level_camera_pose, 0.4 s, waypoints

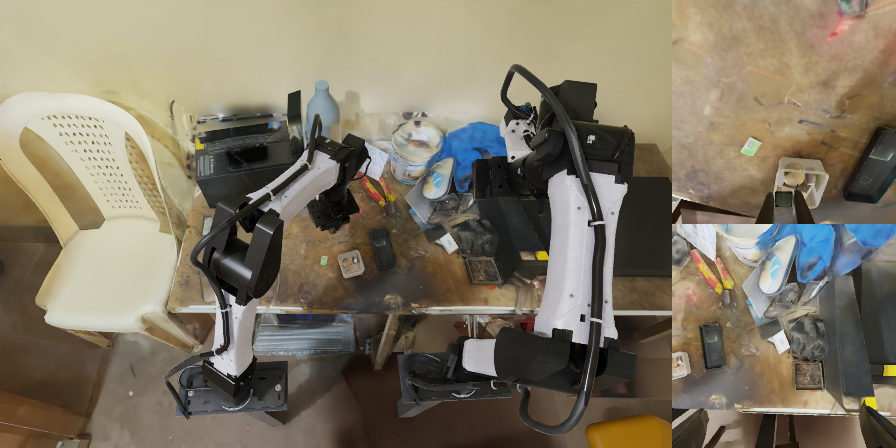R 289 536 411, 0 88 47, 100 -1 2, 92. L -9 750 453, 1 100 1, 92 -1 39, 10. Camera 845, 0 85 53, 100 0 0
R572634353500588547600499502092 L498688363501600501592499539010

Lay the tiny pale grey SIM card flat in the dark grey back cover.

L527693359499600499592501540005
